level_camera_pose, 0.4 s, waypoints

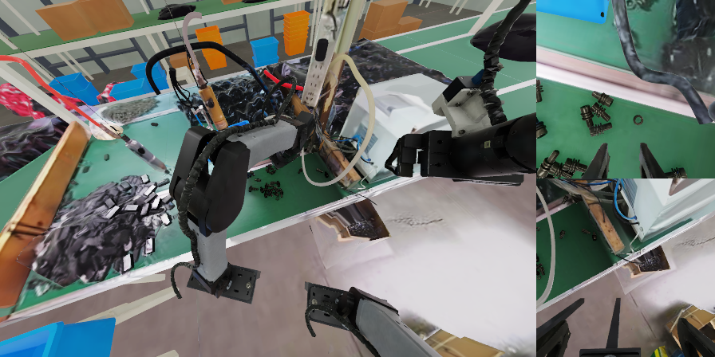R 261 248 167, 10 89 45, 98 -2 -18, 93. L 4 480 379, -22 89 41, 84 -4 54, 28. Camera 550, -7 85 53, 100 8 0
R565562292510589545598498482093 L501620345478589541584496554028

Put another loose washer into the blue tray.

L506627349472593526570502571029
